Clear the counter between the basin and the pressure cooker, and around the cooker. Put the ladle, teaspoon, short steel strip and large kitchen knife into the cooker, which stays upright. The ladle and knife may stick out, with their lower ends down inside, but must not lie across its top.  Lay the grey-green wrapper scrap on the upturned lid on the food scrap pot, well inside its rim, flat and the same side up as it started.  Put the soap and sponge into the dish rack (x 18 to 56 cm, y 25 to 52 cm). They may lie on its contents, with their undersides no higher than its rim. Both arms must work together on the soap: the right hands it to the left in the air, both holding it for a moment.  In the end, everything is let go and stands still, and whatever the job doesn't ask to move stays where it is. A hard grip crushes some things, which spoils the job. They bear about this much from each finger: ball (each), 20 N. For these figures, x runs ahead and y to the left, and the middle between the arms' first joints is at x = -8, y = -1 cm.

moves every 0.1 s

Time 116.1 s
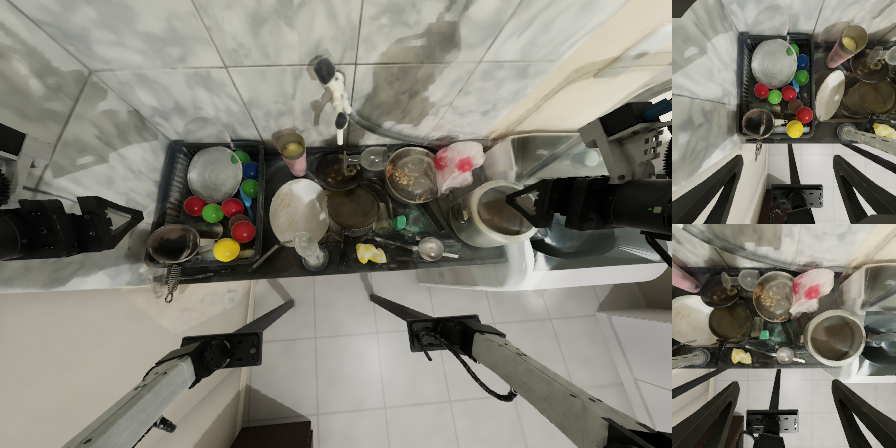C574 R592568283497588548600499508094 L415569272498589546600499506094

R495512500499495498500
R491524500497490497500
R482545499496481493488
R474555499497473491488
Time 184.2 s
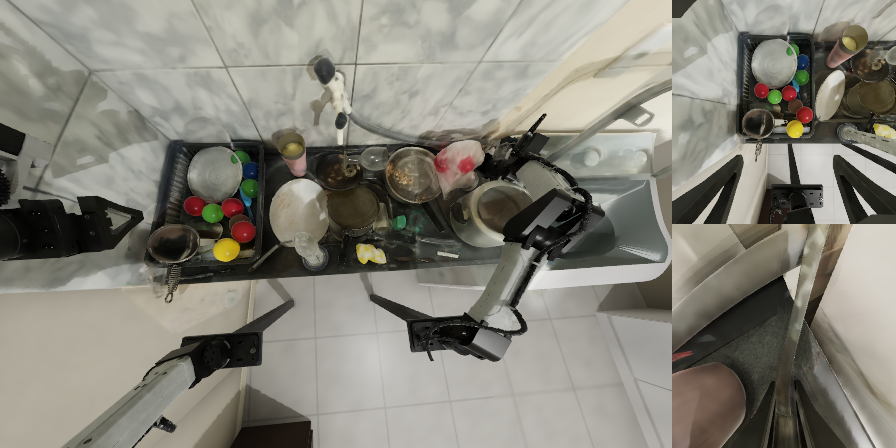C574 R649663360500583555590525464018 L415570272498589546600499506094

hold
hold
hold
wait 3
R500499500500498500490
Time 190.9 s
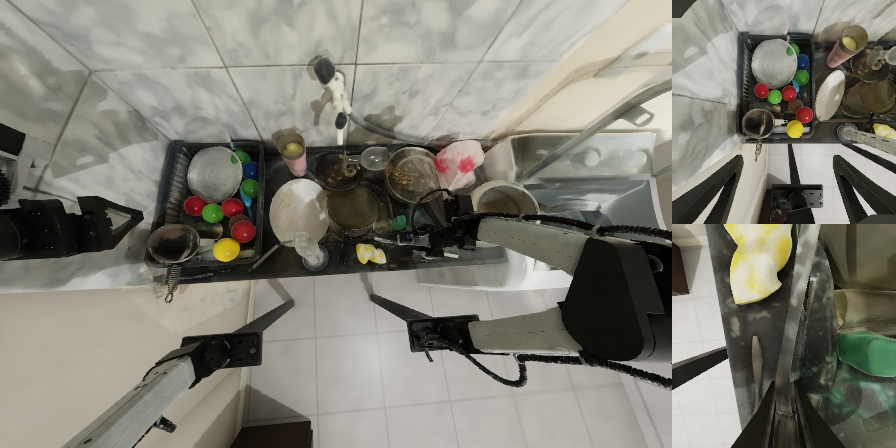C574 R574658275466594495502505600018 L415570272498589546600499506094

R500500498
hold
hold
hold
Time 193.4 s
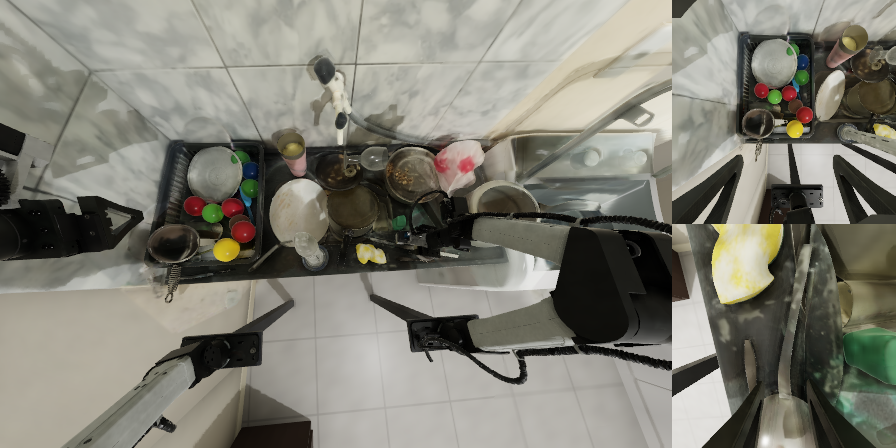C574 R574662275466594496506506600043 L415570272498589546600499506094

R500504499
R500503499
hold
hold
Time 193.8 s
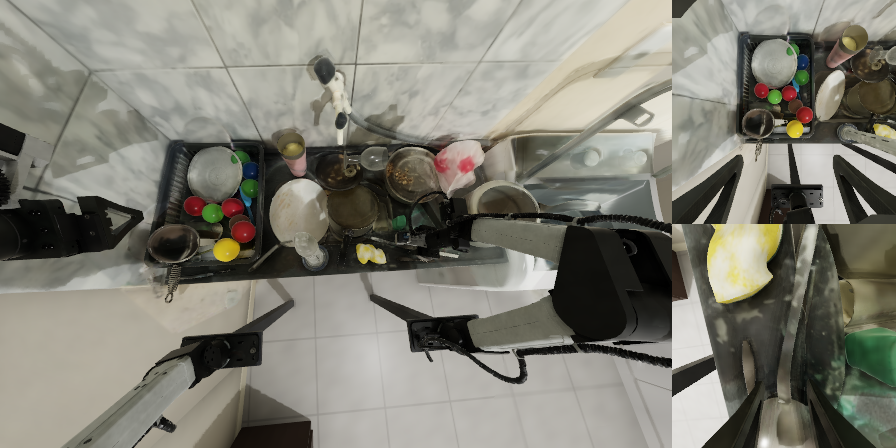C574 R574663275466594497506506600043 L415570272498589546600499506094

hold
R493499500499502494500
R485498501498503487500
R480500504498505478500
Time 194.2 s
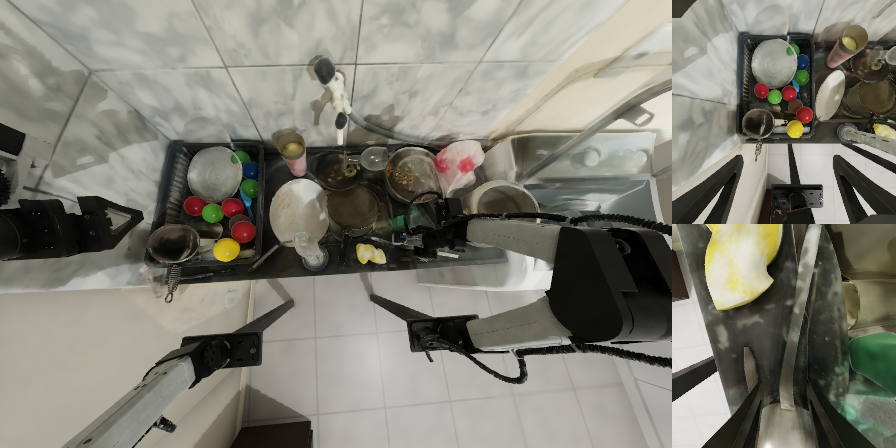C574 R571663274471596494508508599043 L415570272498589546600499506094

R478501507499507472500
R483500513502511469500
R486500517503513467500
R491501513501513469500
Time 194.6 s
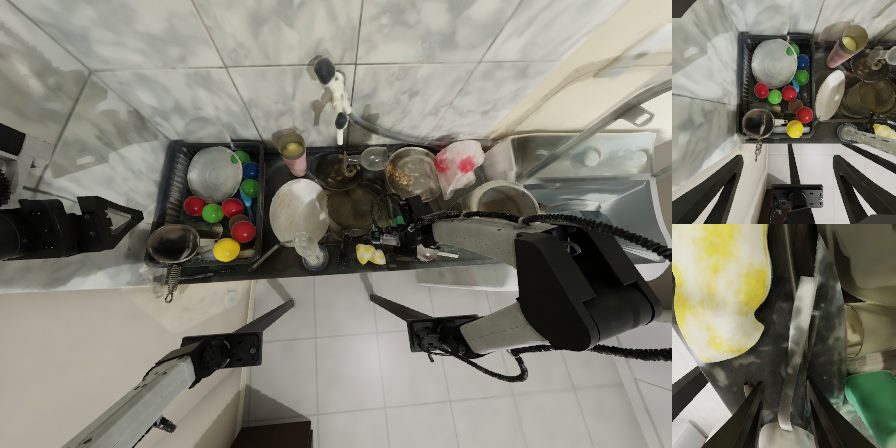C574 R561665277496600496513505599043 L415570272498589546600499506094

R496500507500512471500
R504497503500510478500
R509495500500507485500
R510495499500504490500
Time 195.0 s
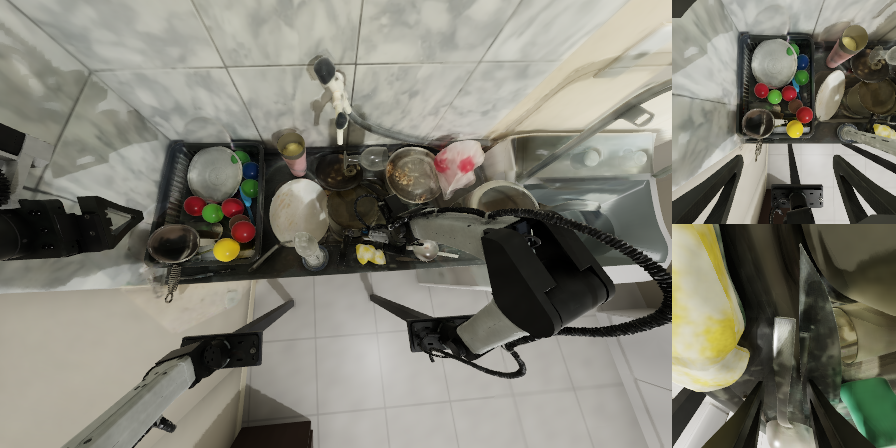C574 R559666278510599495522502598043 L415570272498589546600499506094

R509495499500502492500
R507495500500500493500
R506496500499500494500
R504496501500499495500
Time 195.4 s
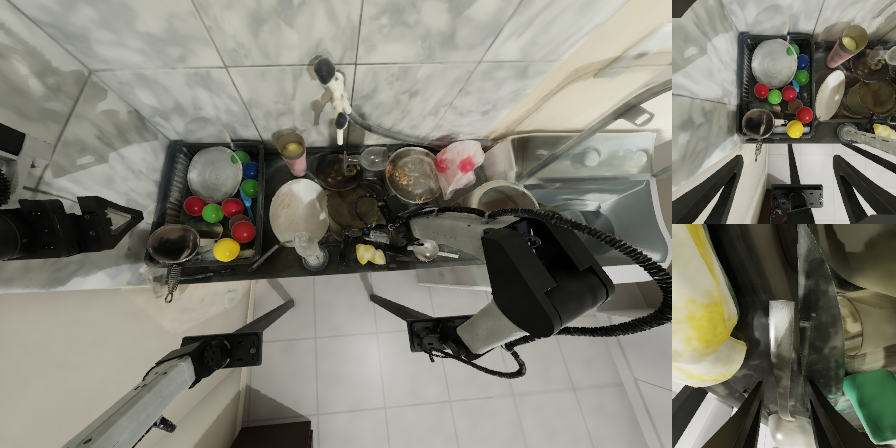C574 R560665278515599495524502597043 L415570272498589546600499506094

R501497502500499497500
hold
hold
hold
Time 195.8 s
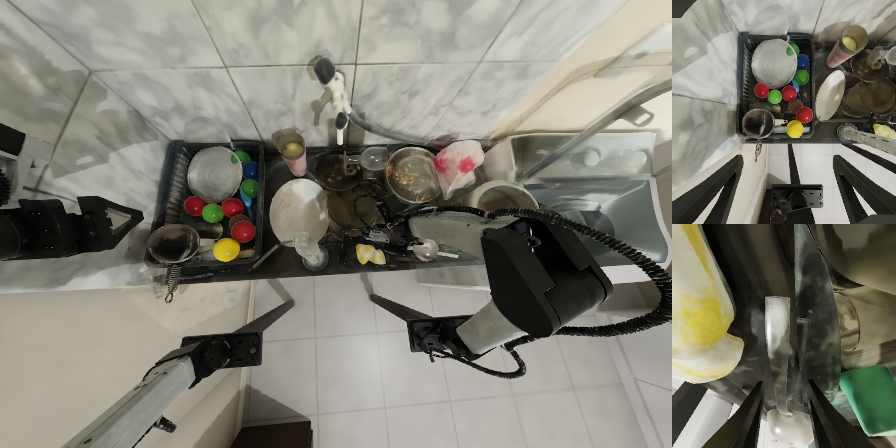C574 R561665278517598495523501597043 L415570272498589546600499506094

hold
hold
R498500499500500501489
R498500497500500501489
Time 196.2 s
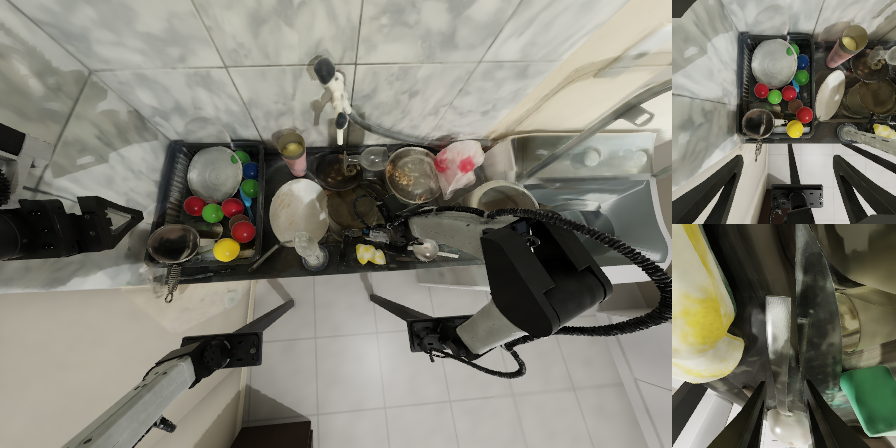C574 R561665278517598495523501597036 L415570272498589546600499506094

R498500497500500501483
R499500497500500501488
R499500498500500501494
R500500498
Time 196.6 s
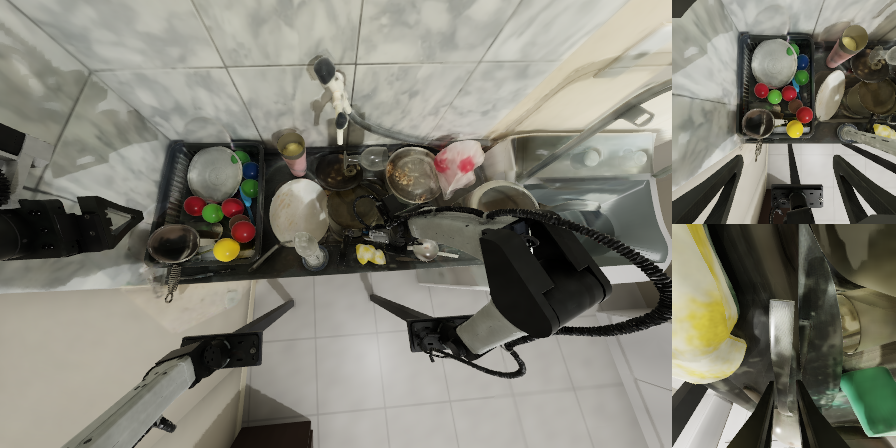C574 R560665278517598495523501597022 L415570272498589546600499506094

R500500498
R500500498
R500500498500500501491
R500500498500500501491
R500500498
R500500498
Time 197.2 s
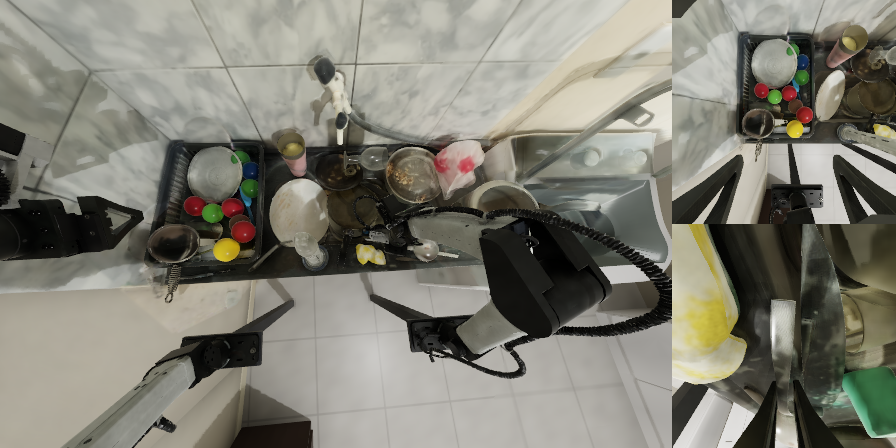C574 R561665277517598494523502597016 L415570272498589546600499506094

hold
R499499502
R498499503502500501484
R498499503
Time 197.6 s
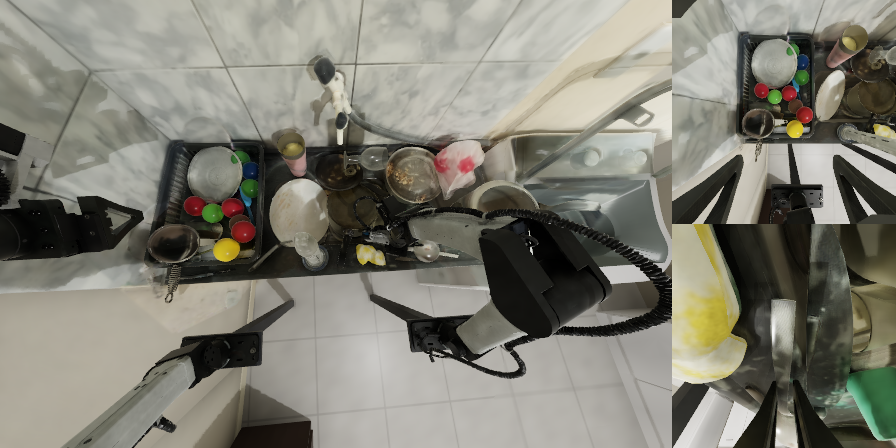C574 R561665276518598494523502597016 L415570272498589546600499506094

R498498503
R498499503
R498498503
R498499503
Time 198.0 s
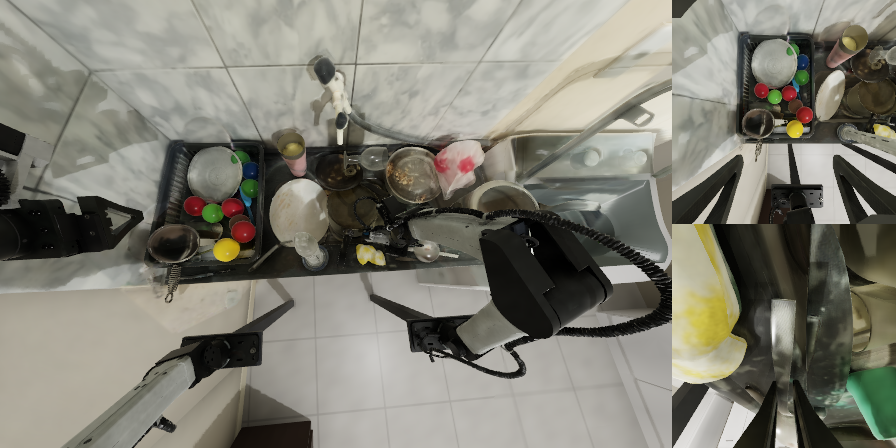C574 R561665276518598494523502597016 L415570272498589546600499506094

R498499503
R498499503
R498499503
R498499503
R499499502
R499499502
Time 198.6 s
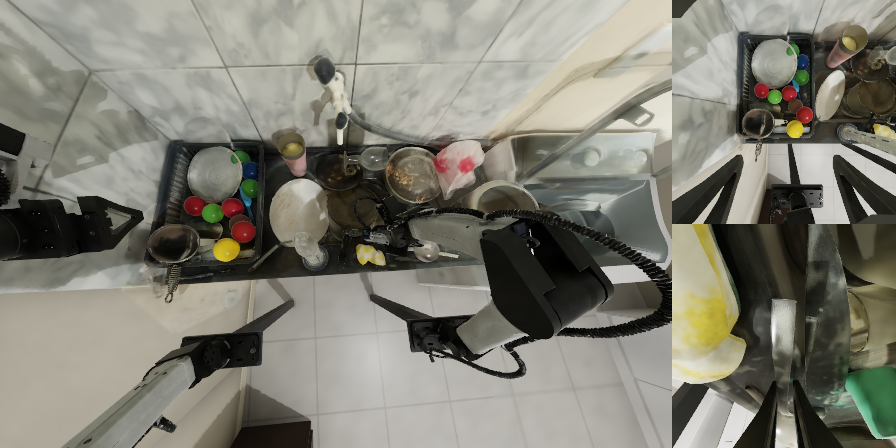C574 R561665277517598495523501597016 L415570272498589546600499506094

R499499502
hold
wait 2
R500488497 L512503508498503501500
R500476495 L524507515497505502500
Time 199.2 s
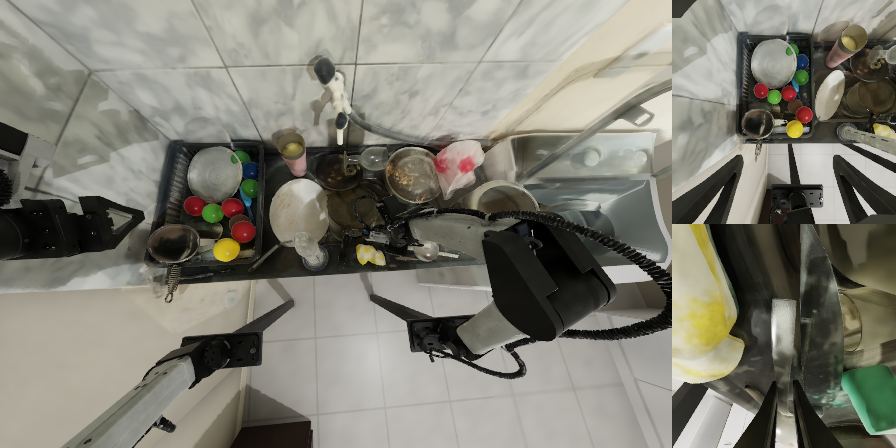C574 R560664278516599497523499597016 L417570272499589546600499504094

R503460491500502499490 L543513529494509505500
R508450483498504498490 L553517539493511507500
R521441481500512497490 L559519546494511509500
R532436482503519496490 L559519547495509510500
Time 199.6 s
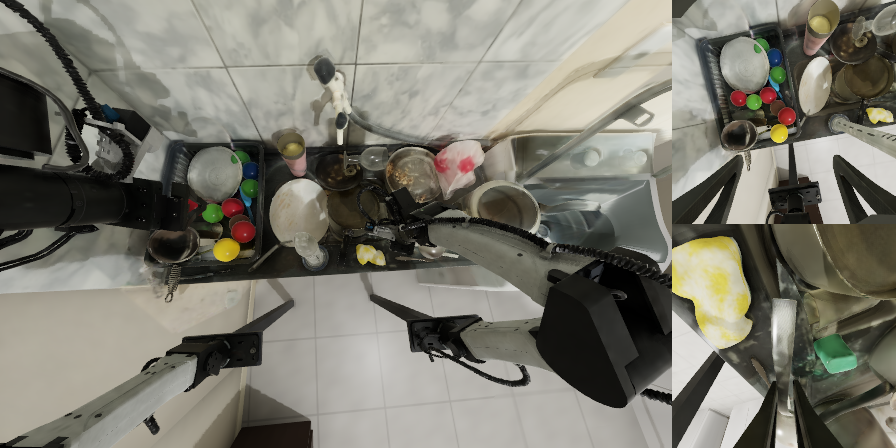C574 R559647279512599506527491596016 L437577283503593536599503484094

R546436488508529496490 L560518547498508511500
R557439494511536496490 L561518546499509511500
R565447500514540495490 L564521541499510511500
R567451504516542494490 L566522538499511512500
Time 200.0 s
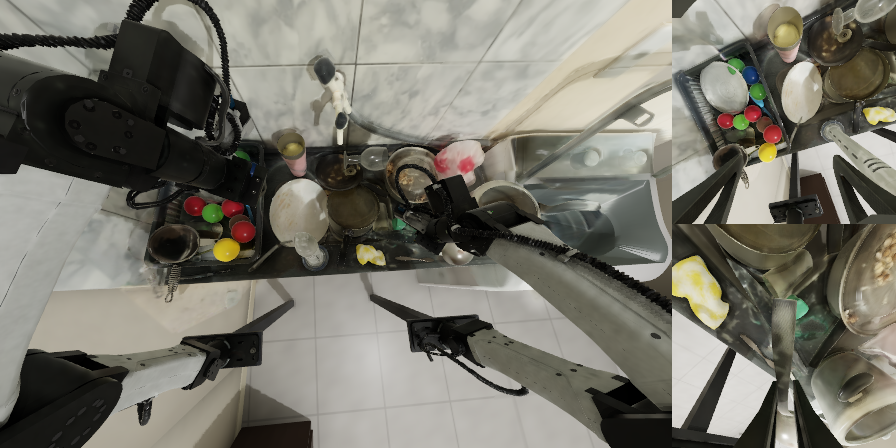C574 R573627281512597520558477578016 L461584297500595532594511468094

R567453509518543495490 L568526528499514513500
R567453513520544495490 L568529518498516515500
R567450518523544496490 L566532501497519517500
R566448522525544496490 L565533491498521518500
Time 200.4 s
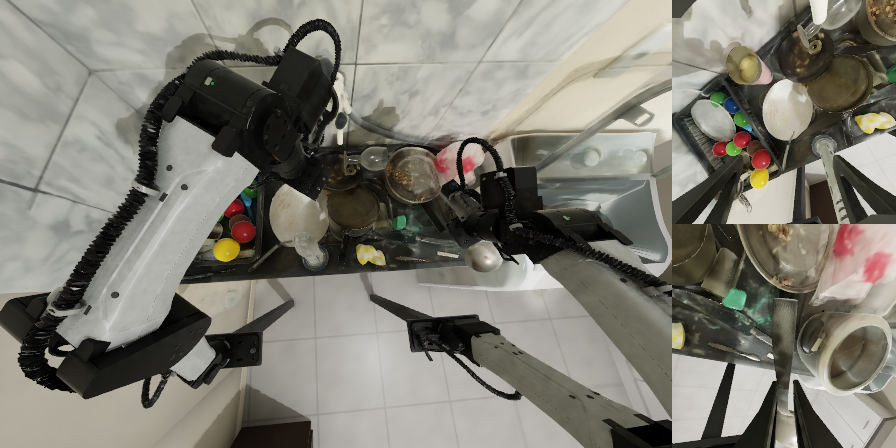C574 R591614285523592532584464541016 L487592304498594534585519450094

R568448523527544496490 L561536476497524520500
R569448525528544496490 L559537468498527521500
R570448527531545496490 L553540460498528521500
R571446529533546496490 L549542456499530521500
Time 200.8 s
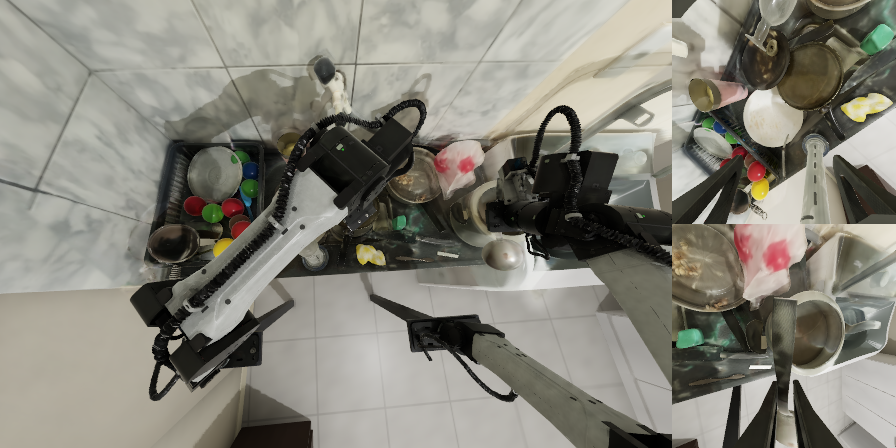C574 R610602290539583539592461493016 L510602293494594533563529428094

R573449531535546496490 L543549454498531520500
R575452531536547496490 L543557456498532518500
R575462531536547496490 L541567462496533515500
R575467530537547495490 L541572467494533513500
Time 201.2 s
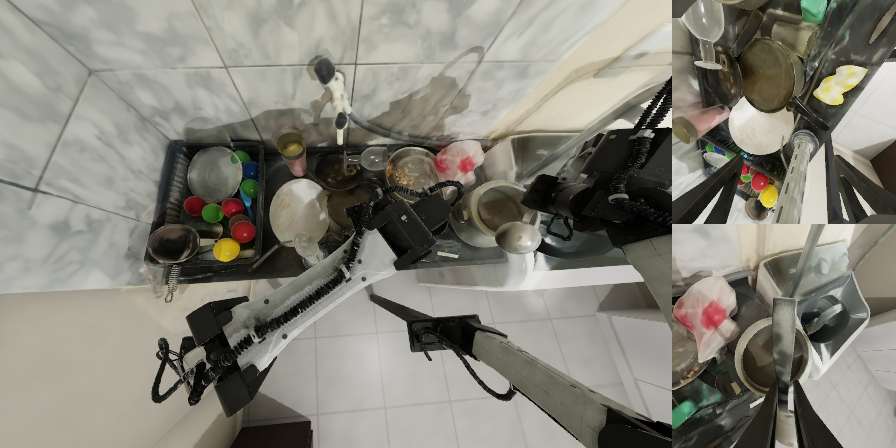C574 R629592296557571542578470445016 L524617277491595531531532410094

R569472527537543495490 L537580474489534510500
R565474524536540494490 L535585477484535508500
R554476519531533493490 L527582480480533505500
R546476517527528493490 L522575482479531502500
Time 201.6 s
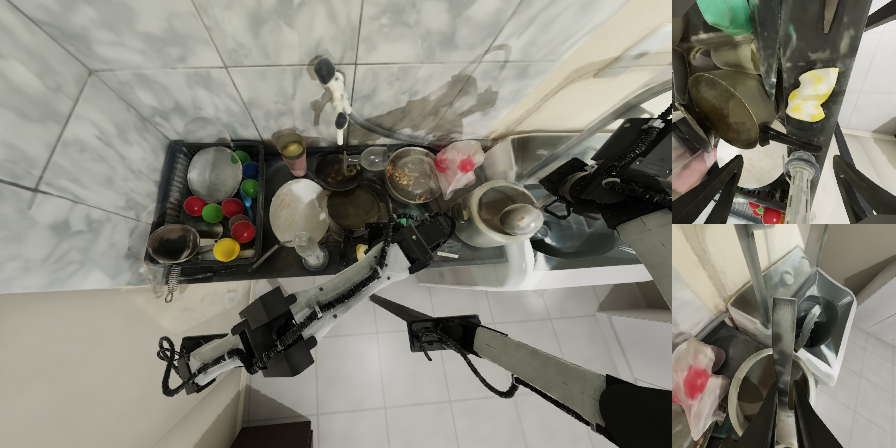C574 R643590301570561537554488417016 L533641271491598520499520402094

R534477512520520493490 L518556486481526498500
R526479509514514494490 L516540491484521496500
R520481507510510494490 L512523495489514496500
R519484506507508494490 L507514498493508497500
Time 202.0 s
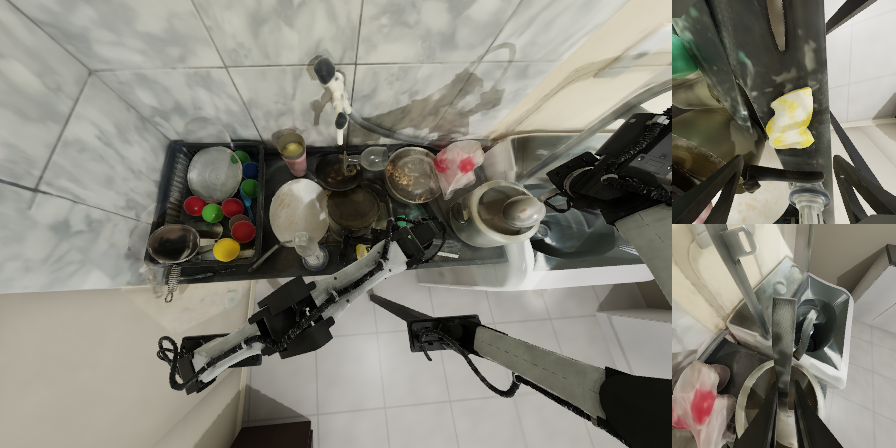C574 R646588303574557536547496412016 L538652268496600508480507402094

R518486505506507494490 L501510498495504499500
R518486505505507495490 L500510497496503500500
R515488504504506495490 L498510498496502501500
R509491503503504497490 L498509498497501501500
